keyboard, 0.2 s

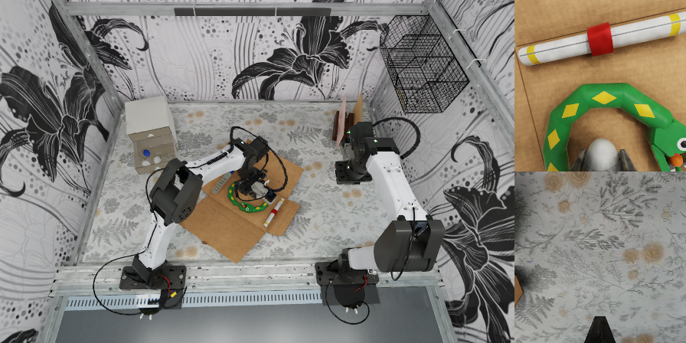R 299 783 423, 0 98 17, 100 0 3, 0. L 11 897 423, 26 95 -18, -69 5 -72, 24. Camera 936, 1 87 50, 100 -2 0

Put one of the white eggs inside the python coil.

L> a1 x5
